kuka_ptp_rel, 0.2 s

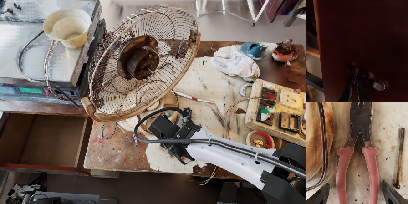R joints 53 107 63 -40 19 65, 251 -66 254, 32 -9 -94, -22 -97 1, 80. L joints 102 157 44 1 67 16, 115 511 79, 93 5 -37, 36 15 92, 7. Camera 58 3 960, 44 5 -89, 5 -100 -3

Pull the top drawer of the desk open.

R: GRIP(79.9)
L: PTP_REL {A1 -0.02, A2 0.12, A3 -0.17, A4 -0.27, A5 -0.01, A6 0.21}
L: GRIP(0.0)
